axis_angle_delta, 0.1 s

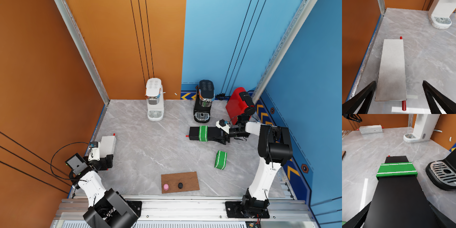R 402 -212 58, 22 85 -48, 97 -25 1, 82. L 230 433 93, 76 2 -65, 5 -100 2, 94. Camera -123 59 877, 64 1 -76, 1 -100 0

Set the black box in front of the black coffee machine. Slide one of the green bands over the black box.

right position: 0.2 -0.9 -3.0; rotation: -0.91 0.35 -0.22 4.8; gripper: 3.9
left position: 0.3 1.3 -0.6; rotation: 0.39 -0.87 0.29 3.3; gripper: 9.5
